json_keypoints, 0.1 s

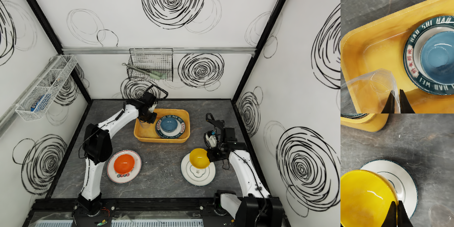R 228 -272 109, 32 27 -91, 28 -94 -18, 5. L 460 61 123, 40 -10 -91, -36 -93 -5, 6. Camera -133 -57 883, 65 -1 -76, -1 -100 1
{"right": {"points": [189.0, -304.3, 218.0, 224.4, -260.3, 111.4, 231.3, -283.7, 106.9]}, "left": {"points": [412.5, 73.5, 232.9, 455.4, 48.9, 122.8, 464.8, 73.2, 124.1]}}

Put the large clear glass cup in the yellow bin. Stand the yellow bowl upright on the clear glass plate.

{"right": {"points": [182.8, -306.3, 195.5, 212.9, -260.0, 88.6, 219.4, -278.4, 84.3]}, "left": {"points": [415.2, 69.9, 210.4, 459.9, 50.4, 100.3, 466.9, 69.1, 101.6]}}
